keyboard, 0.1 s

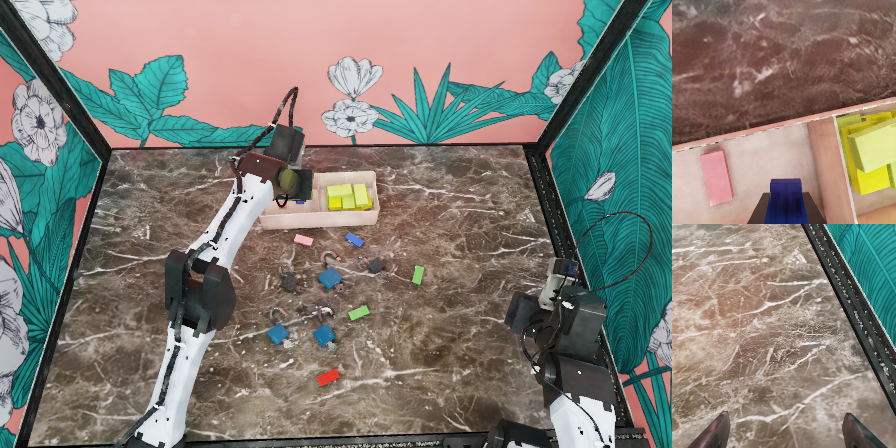R 378 783 279, 20 67 72, 96 0 -27, 68. L -80 850 575, 21 88 43, 98 -17 -13, 17. Camera 920, 0 87 49, 100 0 0

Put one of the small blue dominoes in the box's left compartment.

R> x1 L> d1 f5 w1 x14
